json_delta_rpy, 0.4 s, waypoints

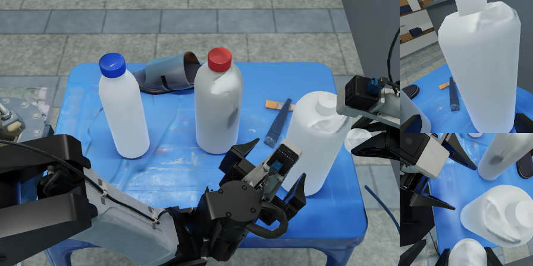R 207 -212 244, 25 56 -79, 97 -17 18, 34. L 231 -112 143, 81 -57 -16, -59 -77 -23, 91. Camera -123 4 722, 58 2 -81, 1 -100 -1

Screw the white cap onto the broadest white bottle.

{"right": {"position": {"x": 40.6, "y": -10.5, "z": 19.5}, "rotation": {"roll": 4.1, "pitch": 4.9, "yaw": 4.2}, "grip": 0.35}, "left": {"position": {"x": -4.0, "y": -23.4, "z": -34.0}, "rotation": {"roll": -8.8, "pitch": 0.7, "yaw": 5.7}, "grip": 1.00}}
